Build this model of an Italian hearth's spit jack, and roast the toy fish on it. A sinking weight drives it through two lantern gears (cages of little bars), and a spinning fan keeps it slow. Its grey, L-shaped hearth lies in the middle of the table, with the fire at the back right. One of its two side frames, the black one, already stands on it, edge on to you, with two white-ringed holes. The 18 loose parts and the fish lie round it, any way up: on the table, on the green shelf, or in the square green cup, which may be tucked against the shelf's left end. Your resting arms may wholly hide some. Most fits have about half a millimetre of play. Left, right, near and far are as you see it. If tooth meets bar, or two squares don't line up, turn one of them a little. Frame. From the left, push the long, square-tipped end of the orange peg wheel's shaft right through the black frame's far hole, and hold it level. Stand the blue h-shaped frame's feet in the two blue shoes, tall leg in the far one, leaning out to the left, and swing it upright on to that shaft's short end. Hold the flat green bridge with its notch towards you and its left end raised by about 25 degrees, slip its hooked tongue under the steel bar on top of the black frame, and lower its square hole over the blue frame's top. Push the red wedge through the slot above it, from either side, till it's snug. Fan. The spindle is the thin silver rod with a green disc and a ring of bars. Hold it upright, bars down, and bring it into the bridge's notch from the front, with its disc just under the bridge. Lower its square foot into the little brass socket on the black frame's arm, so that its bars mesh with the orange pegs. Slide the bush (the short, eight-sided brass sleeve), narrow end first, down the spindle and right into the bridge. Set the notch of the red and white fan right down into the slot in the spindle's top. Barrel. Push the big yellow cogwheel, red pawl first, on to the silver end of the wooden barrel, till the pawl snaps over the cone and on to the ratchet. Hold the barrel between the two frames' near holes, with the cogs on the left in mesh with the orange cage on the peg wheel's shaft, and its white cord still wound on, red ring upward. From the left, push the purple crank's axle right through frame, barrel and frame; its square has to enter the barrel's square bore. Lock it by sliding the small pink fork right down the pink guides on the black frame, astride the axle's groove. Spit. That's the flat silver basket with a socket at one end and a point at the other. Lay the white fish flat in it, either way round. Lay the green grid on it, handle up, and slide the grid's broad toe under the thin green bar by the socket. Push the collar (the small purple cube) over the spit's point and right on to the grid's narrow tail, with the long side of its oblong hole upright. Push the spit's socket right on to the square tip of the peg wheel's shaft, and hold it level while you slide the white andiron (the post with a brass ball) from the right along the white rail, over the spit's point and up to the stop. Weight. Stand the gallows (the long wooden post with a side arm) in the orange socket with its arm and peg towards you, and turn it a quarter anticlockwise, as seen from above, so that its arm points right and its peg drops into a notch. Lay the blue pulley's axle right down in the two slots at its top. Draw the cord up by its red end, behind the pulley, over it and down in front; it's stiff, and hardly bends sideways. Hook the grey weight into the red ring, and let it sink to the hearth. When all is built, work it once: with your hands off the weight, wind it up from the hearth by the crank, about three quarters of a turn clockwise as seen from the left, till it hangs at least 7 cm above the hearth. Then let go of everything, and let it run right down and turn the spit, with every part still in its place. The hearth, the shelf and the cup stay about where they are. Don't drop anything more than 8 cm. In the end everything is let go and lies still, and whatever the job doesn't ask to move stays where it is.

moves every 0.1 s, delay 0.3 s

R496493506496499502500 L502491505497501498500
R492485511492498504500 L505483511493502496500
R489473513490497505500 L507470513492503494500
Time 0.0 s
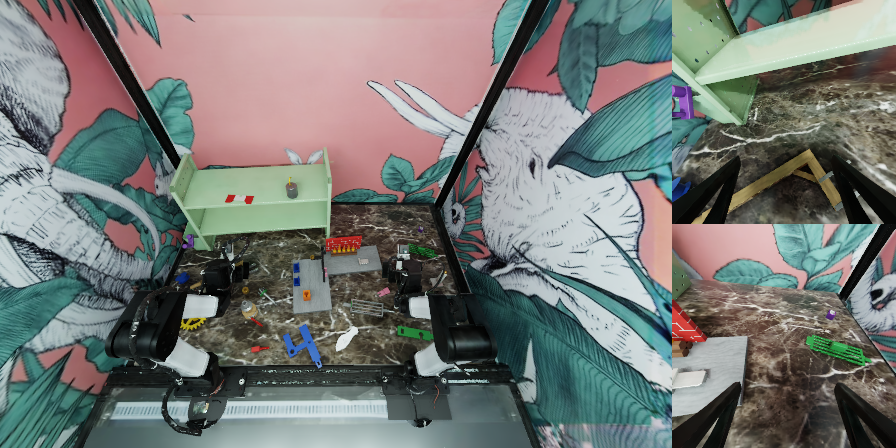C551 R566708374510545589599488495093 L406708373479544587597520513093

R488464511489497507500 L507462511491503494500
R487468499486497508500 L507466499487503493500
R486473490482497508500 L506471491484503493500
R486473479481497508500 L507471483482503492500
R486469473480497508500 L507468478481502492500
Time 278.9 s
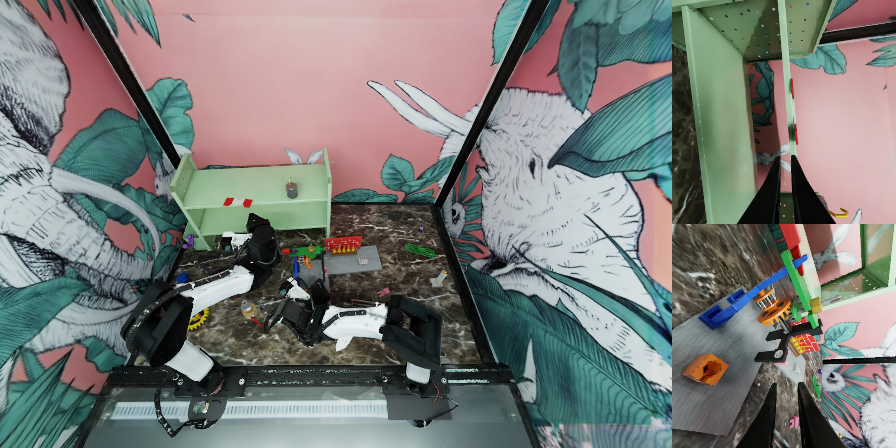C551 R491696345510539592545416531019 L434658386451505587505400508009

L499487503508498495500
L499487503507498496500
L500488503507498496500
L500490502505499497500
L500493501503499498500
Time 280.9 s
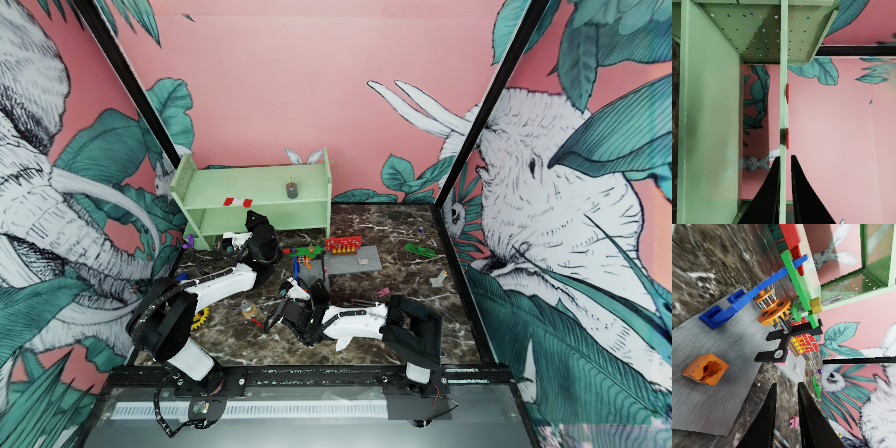C551 R491696345510539592545416531019 L433655386447501585497400500009

L491499512
L490498515
L490497516
L493496514
L496497513
L497497510
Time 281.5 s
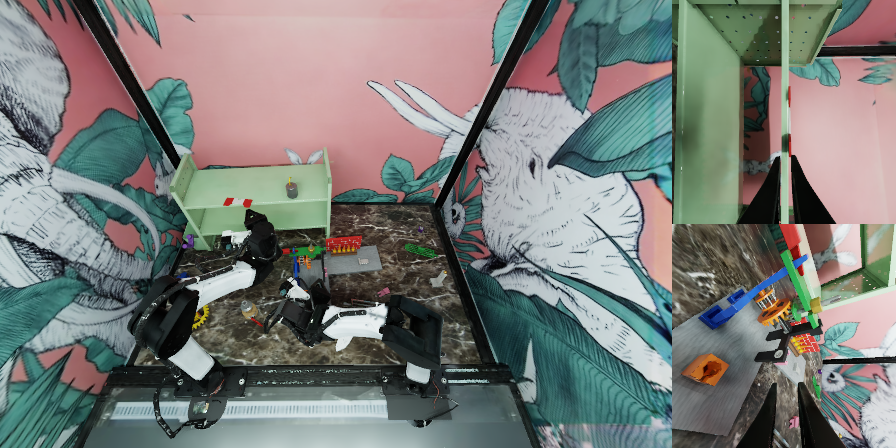C551 R491696345510539592545416531019 L431656389446502584498400501009

L497498509
L496497509
L495497510
L496496510
L497497507
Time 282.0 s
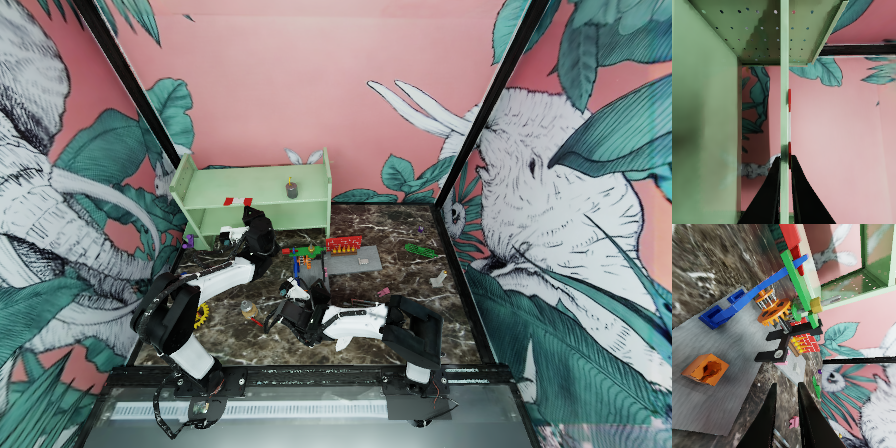C551 R491696345510539592545416531019 L429656392447502585498400501009

L499497505
L499497504
L499497503
L499497503
L499497503
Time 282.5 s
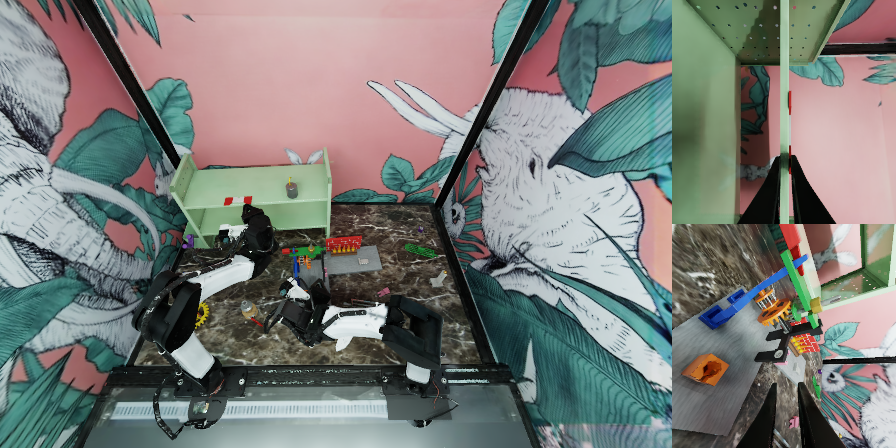C551 R491696345510539592545416531019 L428656394447502585498400501009

L499497503
L499497502
L500498501
hold
hold
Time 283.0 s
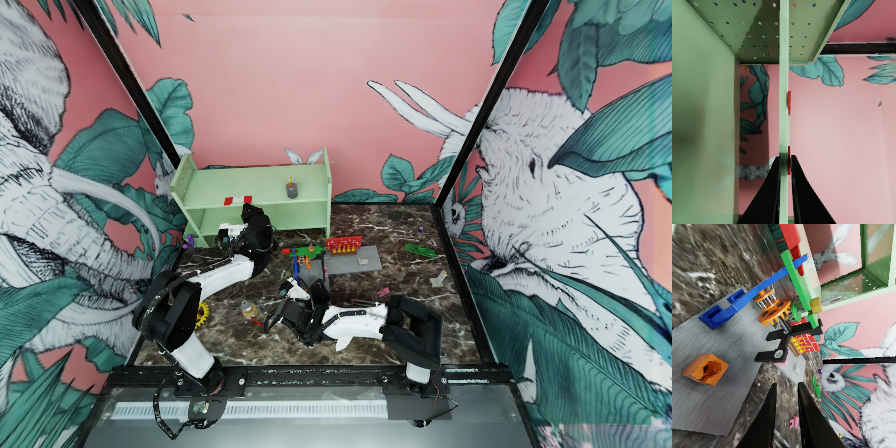C551 R491696345510539592545416531019 L428655395447502585498400501009

L500499499501500500515
L499499499501500501515
L503493492502500500508
L506488484503500500500
L510488478500502502500
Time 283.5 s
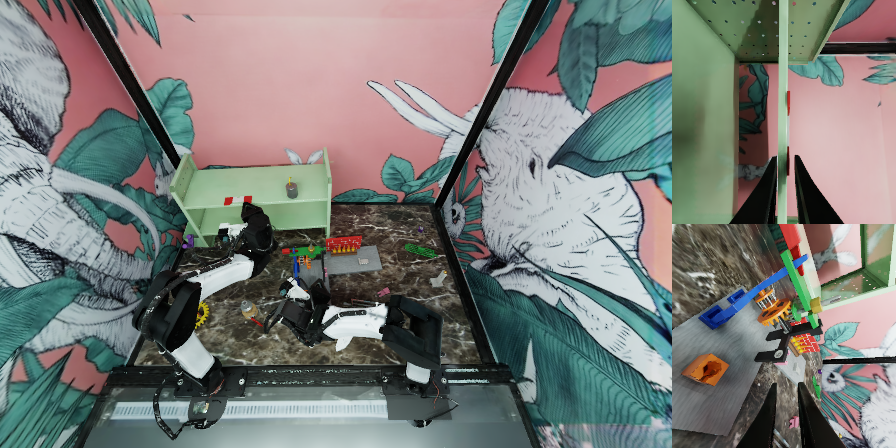C551 R491696345510539592545416531019 L428655395448502585497400500019

L512486472498503504500
L507482475494505509500
L501482482489507514500
L499486488485509518500
L501490492482511521500
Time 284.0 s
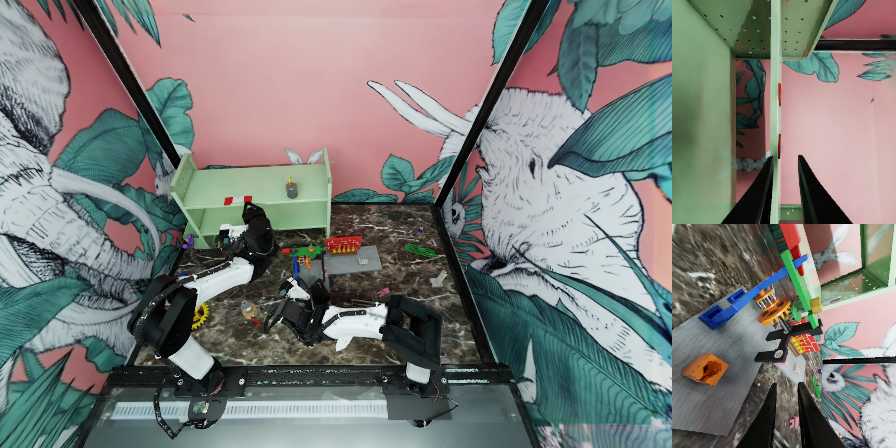C551 R491696345510539592545416531019 L431651391451500587498400499023

L502492496481513522495
L502490498482513522495
L502489499482514521495
L502490498483514521500
L502492499483514521500
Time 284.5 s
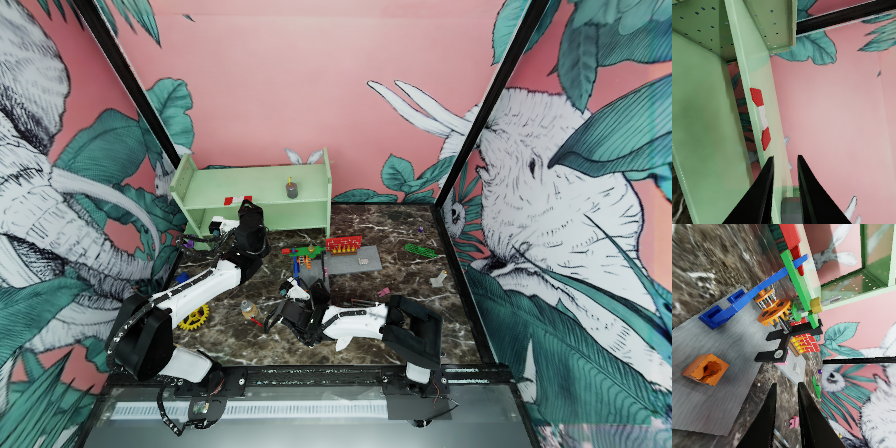C551 R491696345510539592545416531019 L432645388460506592516402513021

L501493499483514521500
L501494500483515521500
L500494499483515521500
L500495499483515521495
L500496499484515521495
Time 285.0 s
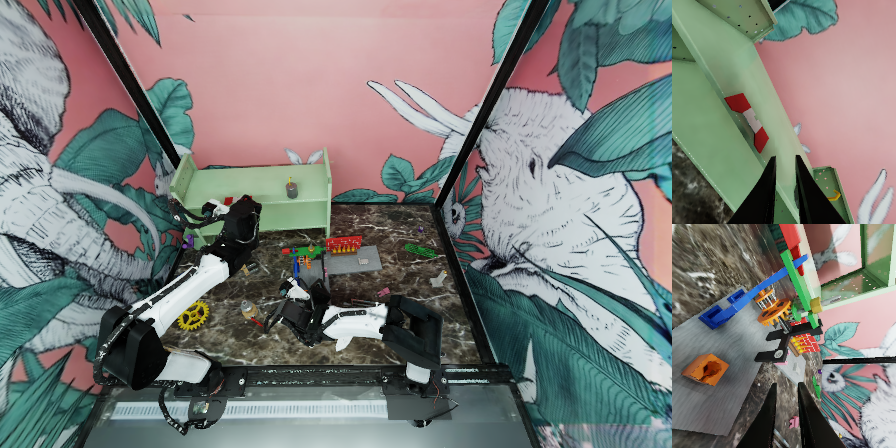C551 R491696345510539592545416531019 L432641390475518595543414528018

L500499501484515521495
L500505503483515521500
L501509505482515522500
L501512505481515522500
L500512505482515522500
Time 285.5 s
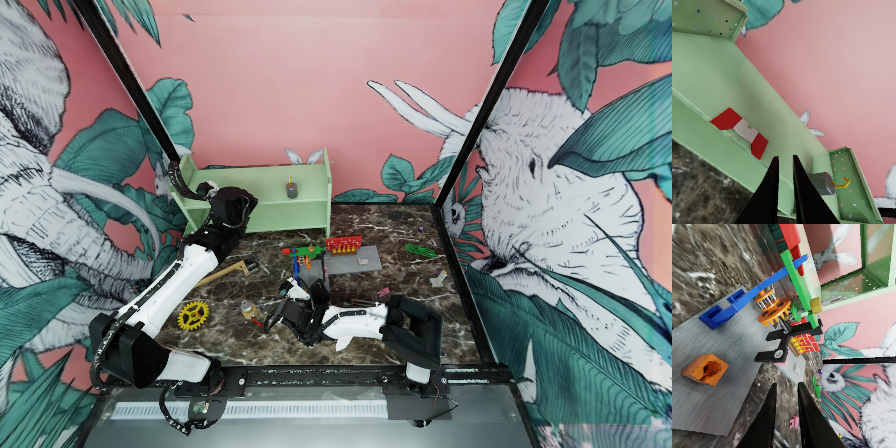C551 R491696345510539592545416531019 L431637392484529595562429532012

L499512504482515521500
L499513504483515521500
L499513504483515521500
L499514504483515521500
L498515504483515521500
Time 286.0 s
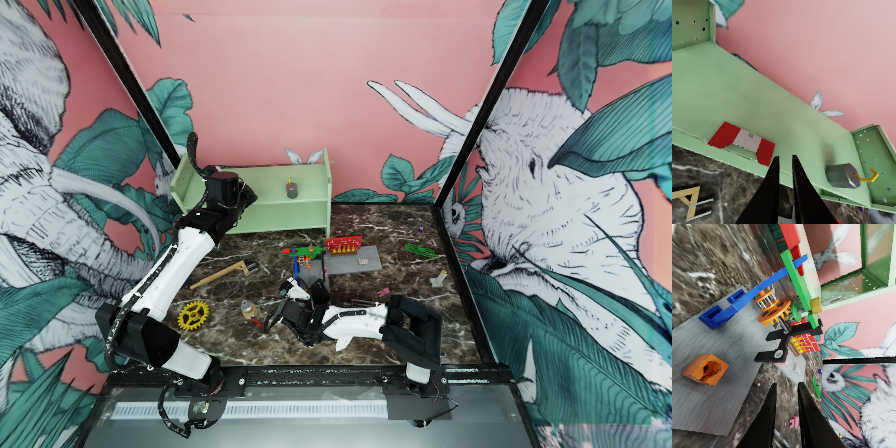C551 R491696345510539592545416531019 L430639396491544589581451532011

L497516503483514521495
L497518502482514521495
L497518502482514521494
L496520501482515521500
L499505492487511516500
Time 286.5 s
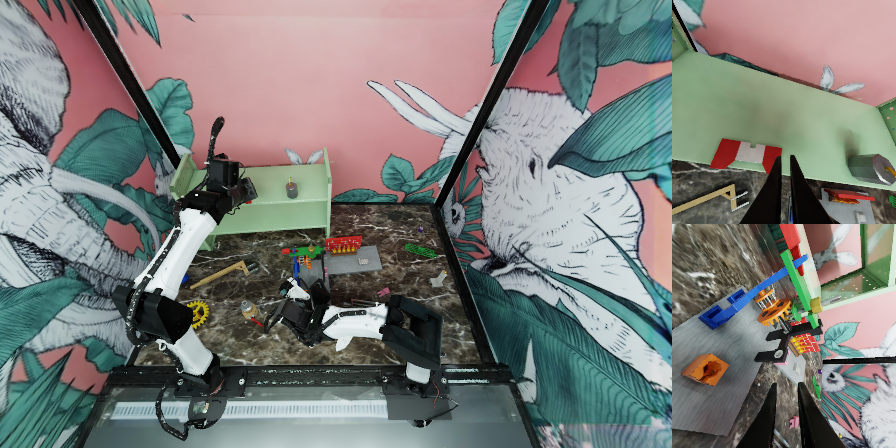C551 R491696345510539592545416531019 L430642401495559581594476524005

L502491484491507511500
L503478478495504506500
L503473477497502504500
L500494484496501504500
L497516492494500504500
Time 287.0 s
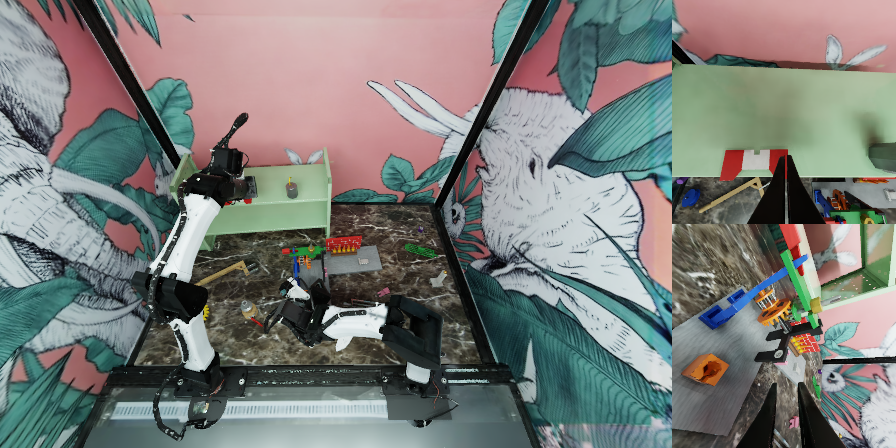C551 R491696345510539592545416531019 L430640402494568573599495513000

L495525497493500504500
L496517500497500503500
L497504503503500502500
L497504504503500502500
L496500503504500501500
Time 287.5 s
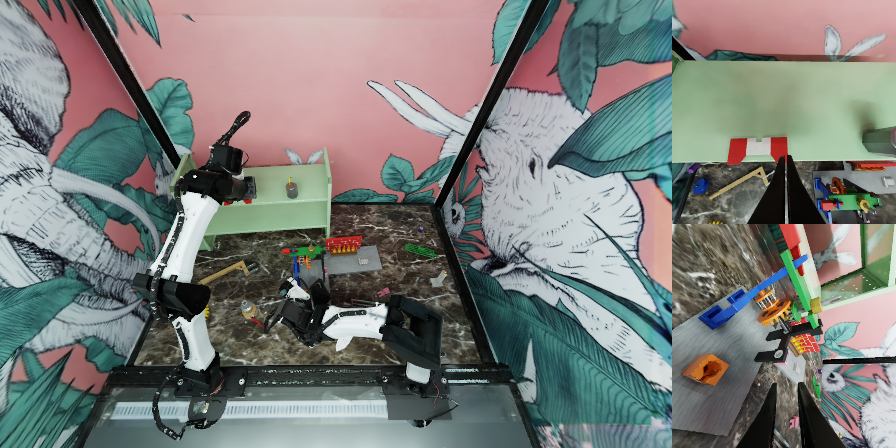C551 R491696345510539592545416531019 L431642399494572569599498511000

L495492503506500501500
L495492503506500500500
L496492502505500500500
L497492501505500500500
L497490500505500501500
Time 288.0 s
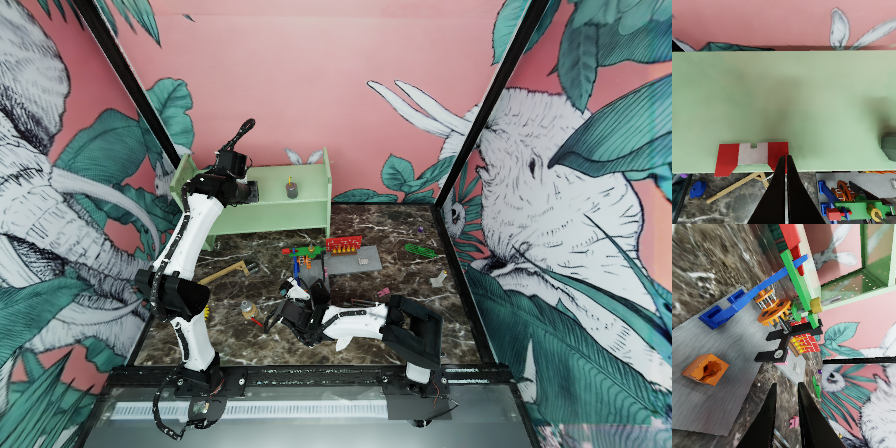C551 R491696345510539592545416531019 L431649401493574567599499511000

L497490498505500501500
L497487497505500501500
L497486496505500501500
L497485496505499501500
L497486496504499501500
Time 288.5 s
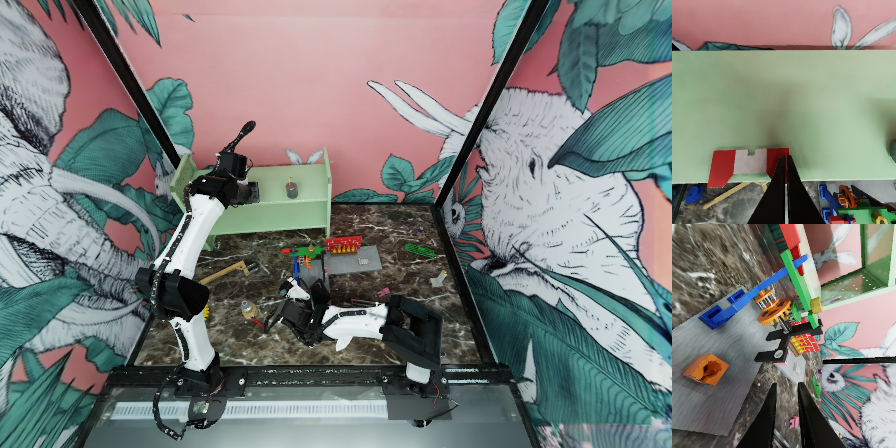C551 R491696345510539592545416531019 L430651403494573568599499511000

L497487496504499501500
L497492498
L498497499
L499502501
L500504501
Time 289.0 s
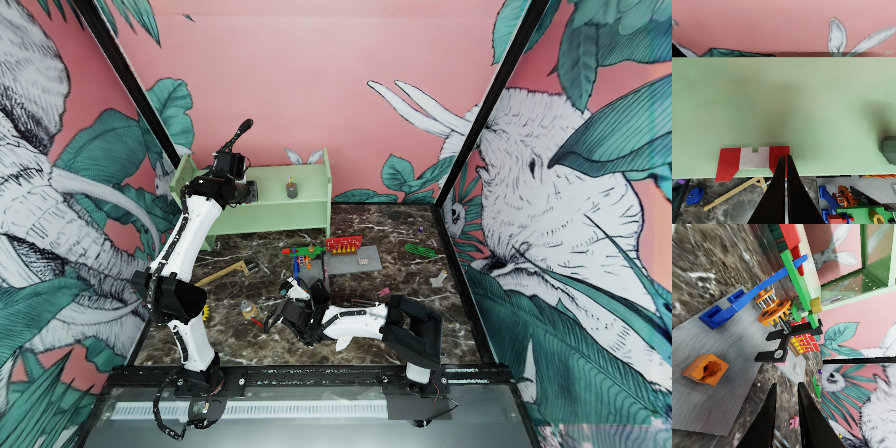C551 R491696345510539592545416531019 L430647402494570571599498511000

L500504501
L501503501
L501503501
L501503501
L501503501
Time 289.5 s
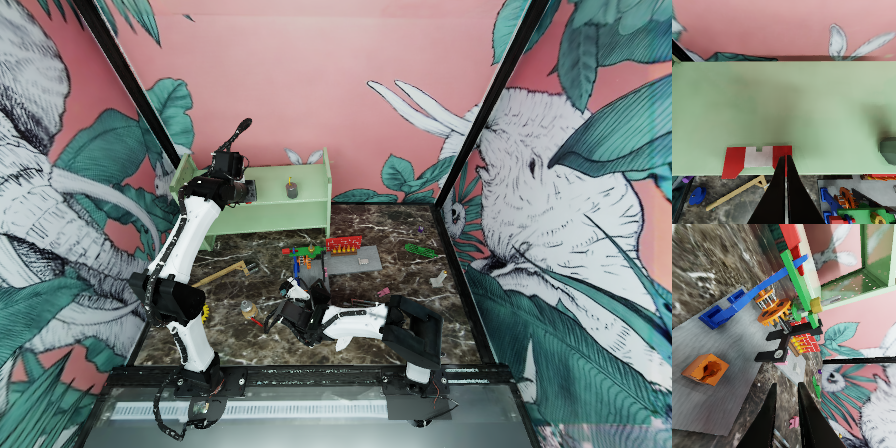C551 R491696345510539592545416531019 L429646402492570571599499512000

L501503501
L501503501
L500503501
L500503501
L500503501
L501503501
L501502501
L501502501
L500502500
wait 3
L500501502
L500503505500501499500
L499504507
L500505509500502499500
L499503510
L498501511
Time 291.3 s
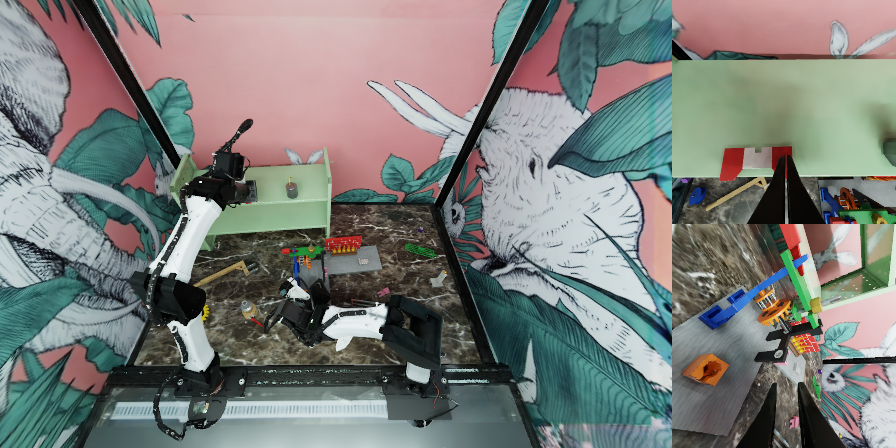C551 R491696345510539592545416531019 L429648402492570571599499511000

L499498510502502499500
L499496511503502499500
L499496511503502499500
L499497511503502499500
L499498512503502498500
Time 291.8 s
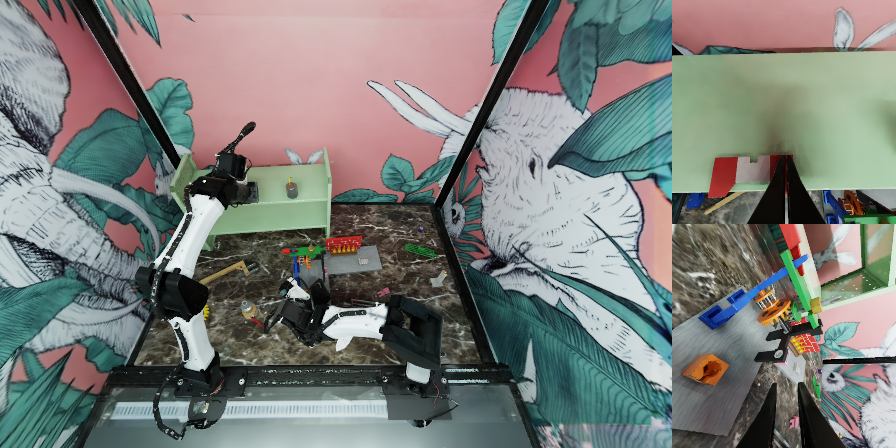C551 R491696345510539592545416531019 L429651405493572569599500510000

L499498512503502498500
L499497512503502498500
L500498509502502499500
L500500506
L500501504
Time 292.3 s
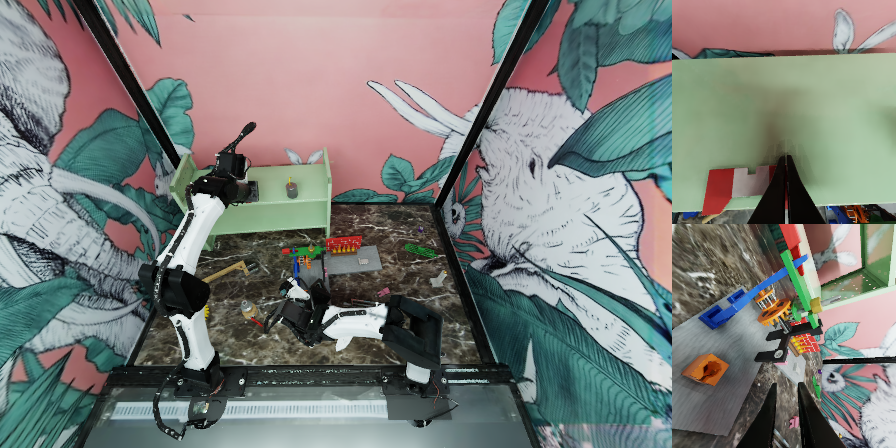C551 R491696345510539592545416531019 L429652408494571570600499508000

L500502504
L500504503
L499506503
L499505500499502499500
L499504496497504499500
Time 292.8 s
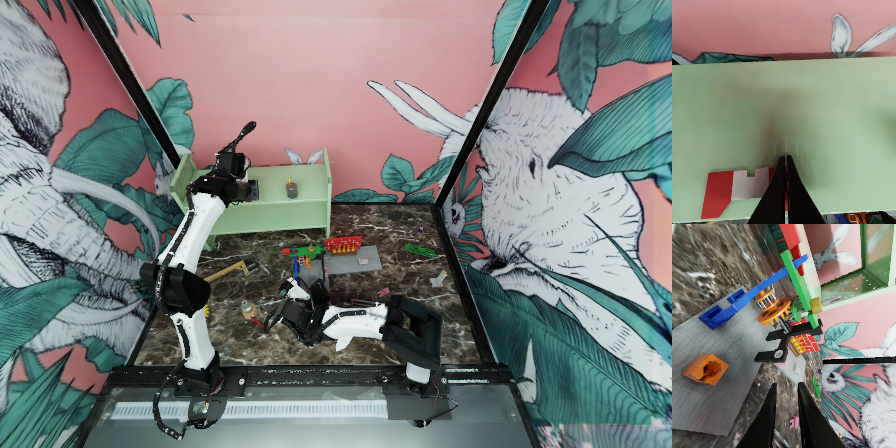C551 R491696345510539592545416531019 L429652409495571571600500508000

L499503493496506500500
L499503491495507500500
L499503490495508500500
L499504488494508500500
L499503486493508500500
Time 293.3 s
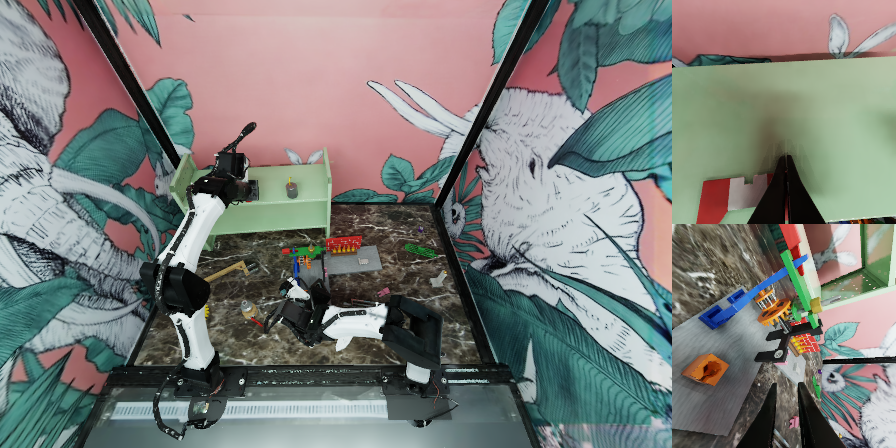C551 R491696345510539592545416531019 L429653410497570571600499505000

L499504484493508501500
L499504485493506501500
L499503488495504500500
L499503488495503500500
L498503489495502500500
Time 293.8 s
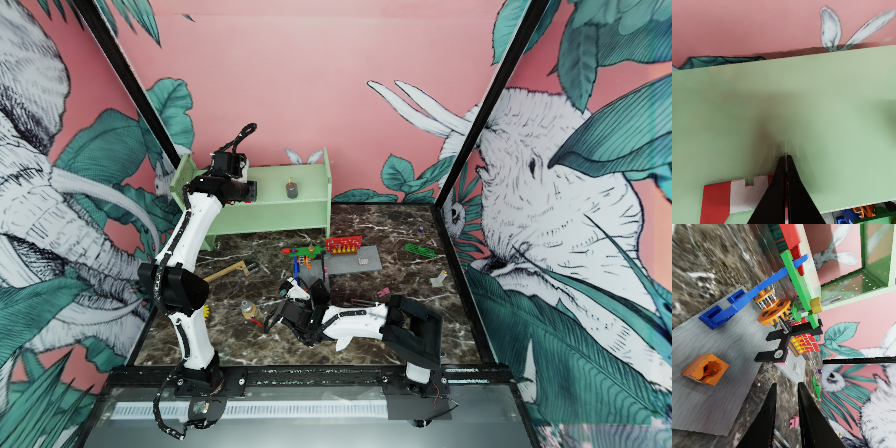C551 R491696345510539592545416531019 L429653409502572570600500496000

L499503489495501499500
L499503489495501499500
L498503491496501499500
L499503492497501500500
L499503493
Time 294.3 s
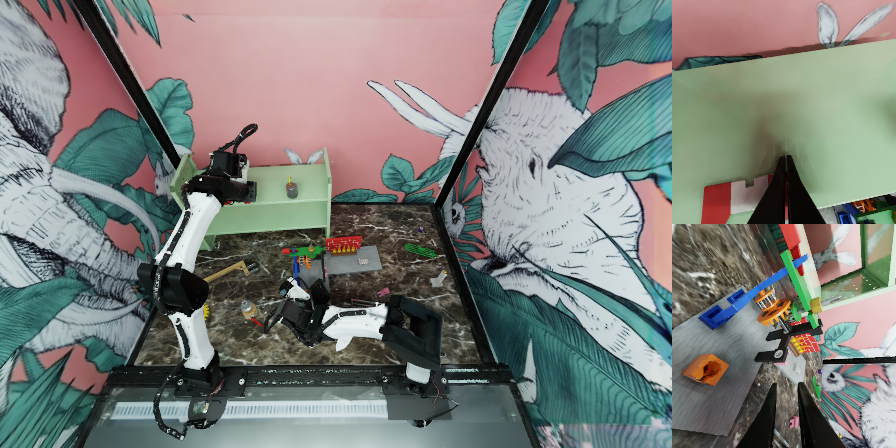C551 R491696345510539592545416531019 L429653408503573569600501495000

L499503495
L499503497
L500503499
L500502500
L500502501
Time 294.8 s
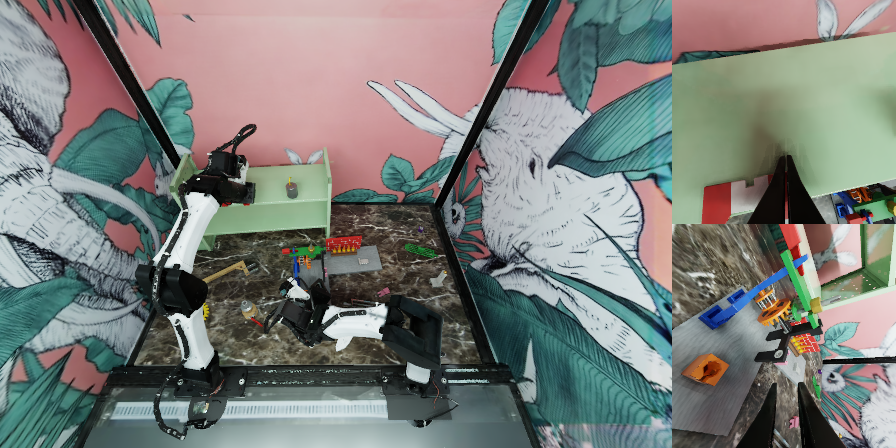C551 R491696345510539592545416531019 L429653406504574567600500494000

L500502502
L500502502
L500502502
L500502502
L500502502
L500502502
L500502502
L500502501
L500502501
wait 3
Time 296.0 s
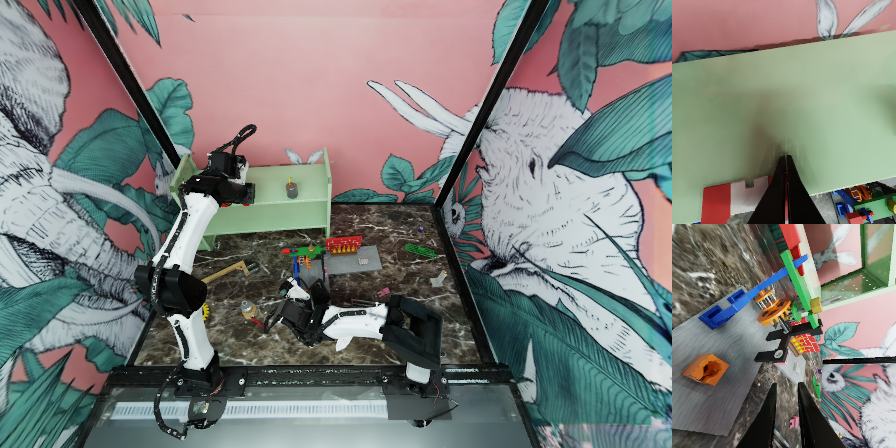C551 R491696345510539592545416531019 L429653406504574567600500494000

L501501499
L503501498498500500500
L504486504504500499500
L504469510511500498500
L505459512516497495514
L506450514521495492505
L506448511524491487500
L504447504526487483500
L504444498528485480506
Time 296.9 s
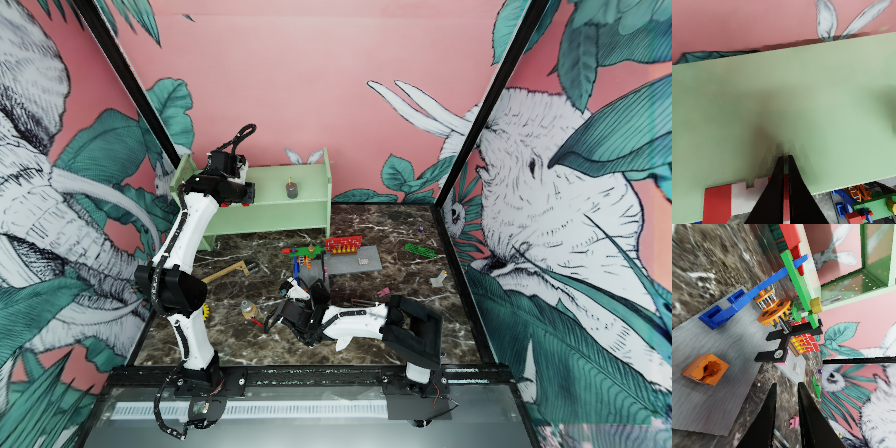C551 R491696345510539592545416531019 L429652406504573568600499494006

L506438497530484478506
L507438498531483478506
L507441498531483477505
L506446497530482477505
L505448495530482477500
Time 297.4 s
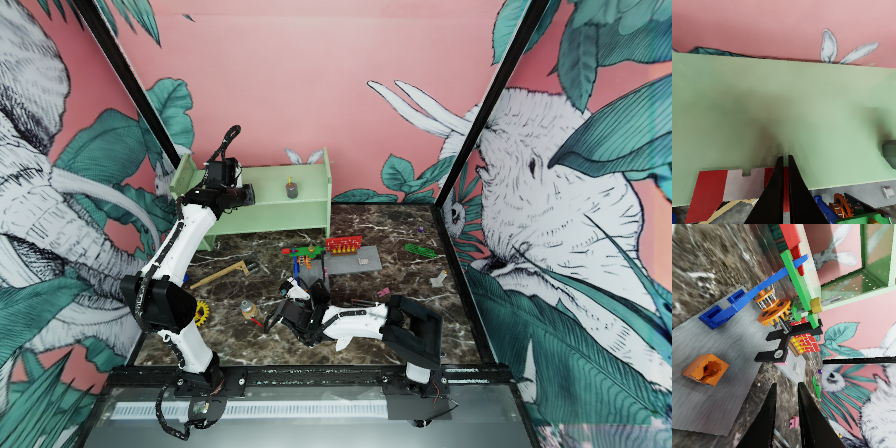C551 R491696345510539592545416531019 L429651404504564577598484508003

L504447494530482476500
L503447492530482476500
L502448491530481476500
L501450490530481475500
L500453489530481475505
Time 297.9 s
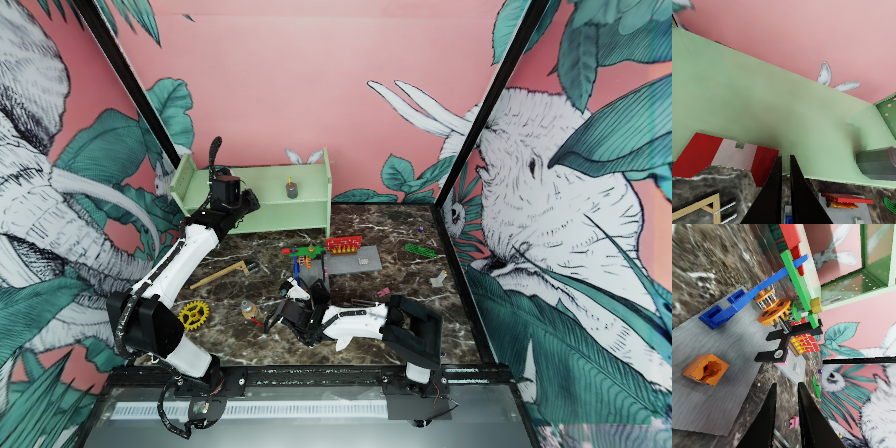C551 R491696345510539592545416531019 L432650399499550587590463522006

L499455489530481475505
L498457488530481475505
L498458487530481474500
L496460487530481474500
L495461487530480473500
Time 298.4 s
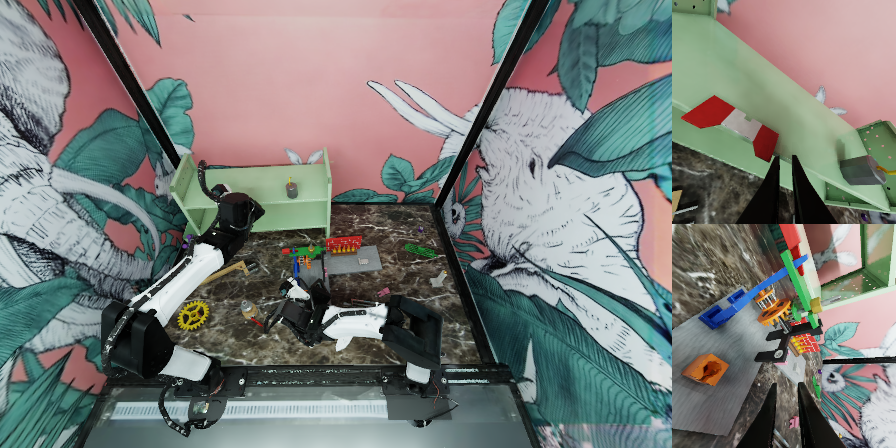C551 R491696345510539592545416531019 L434651394489535593575442531011

L495463487529481473500
L495466487529481473500
L494470488528481473505
L493476490527481473505
L493482493526481473500
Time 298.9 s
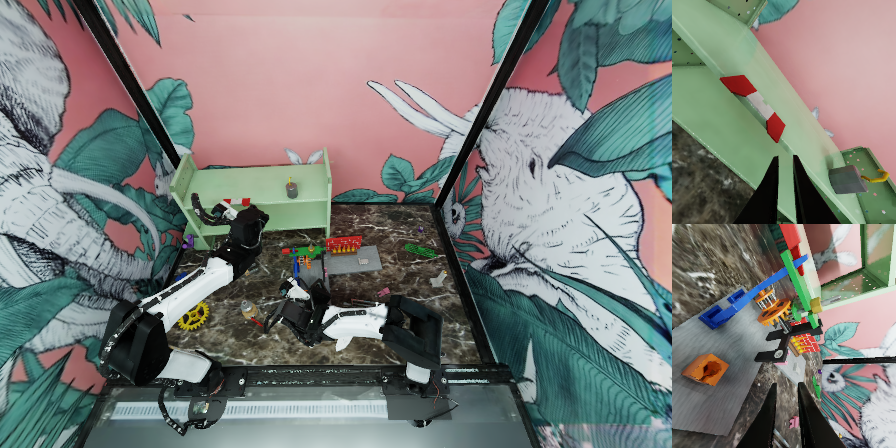C551 R491696345510539592545416531019 L435653390475520595555423531013

L494489494525482473500
L494490496524483474500
L494489496523485476500
L495487497521487479500
L496487497518489481505
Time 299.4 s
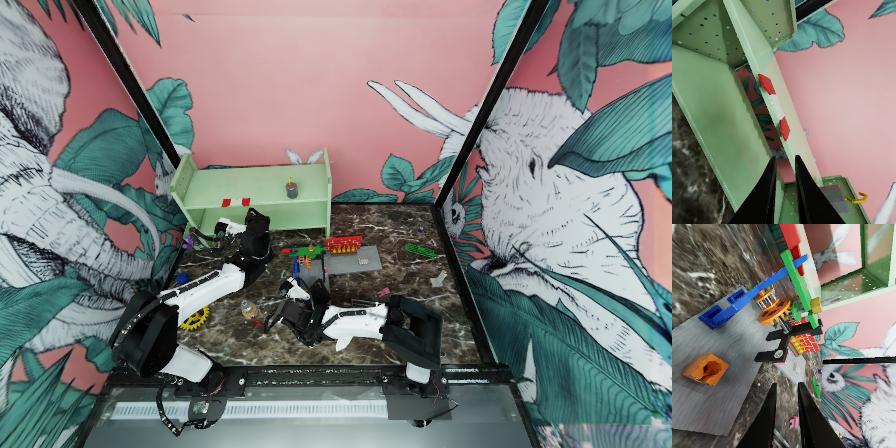C551 R491696345510539592545416531019 L434655387459508591530407522017

L497488499516491483505
L498489500515492484500
L499489501515492484500
L500487501514494486500
L502482501513496489500
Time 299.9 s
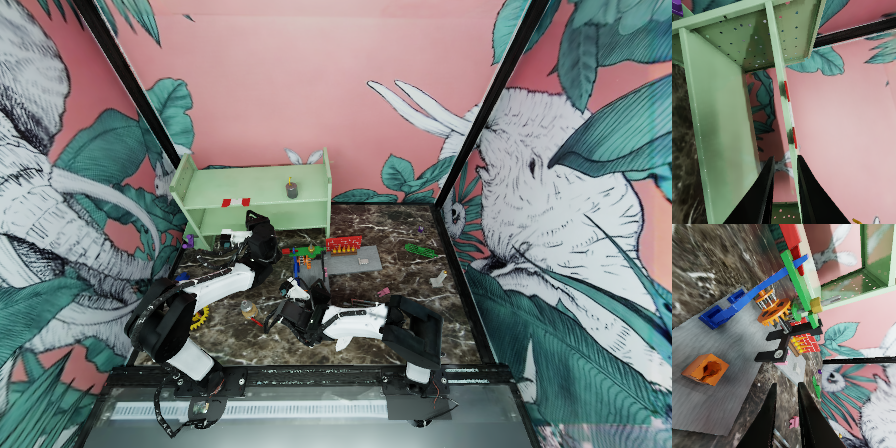C551 R491696345510539592545416531019 L431658387447504585512401512022

L503479501512498491500
L504478501511499492500
L505480501509499493500
L505480502508500494500
L504483501507500495500
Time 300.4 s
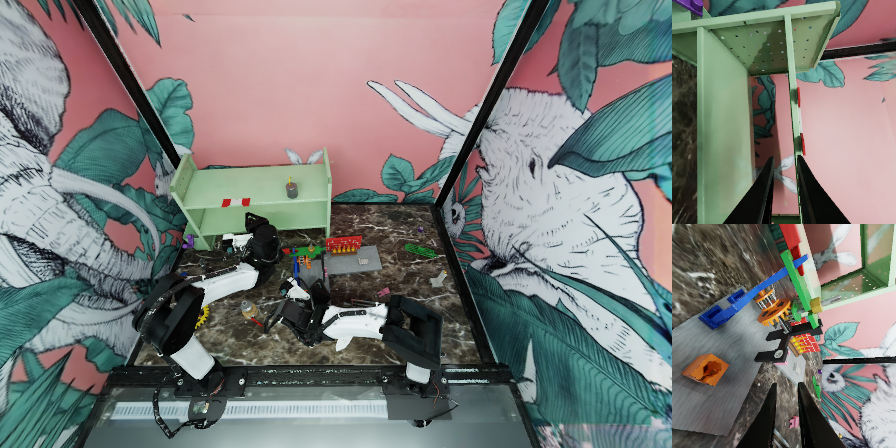C551 R491696345510539592545416531019 L430660387442503581505400507022

L502491501504500497500
L501497500
hold
hold
hold
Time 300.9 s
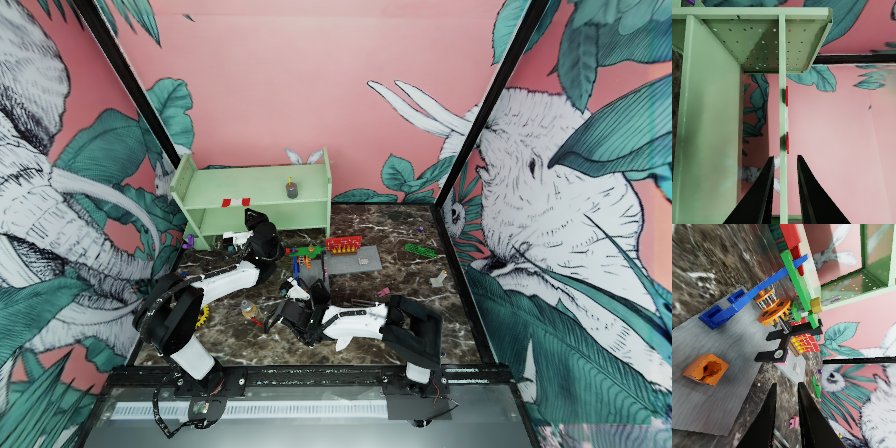C551 R491696345510539592545416531019 L431655387441500581499400500022

hold
L497499507
L494497512
L492497514
L491500514
L491503513
L493504512498501502500
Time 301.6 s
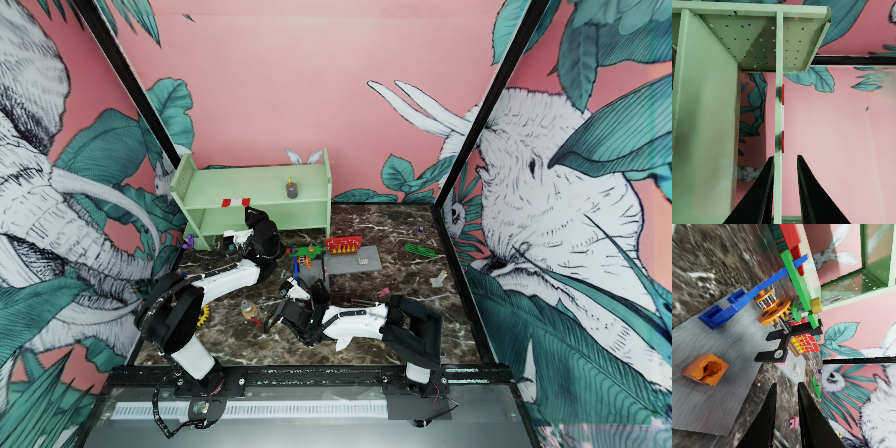C551 R491696345510539592545416531019 L431653388441499581498400498022

L496504509498502502500
L496503509
L495502509
L493502510
L494503509
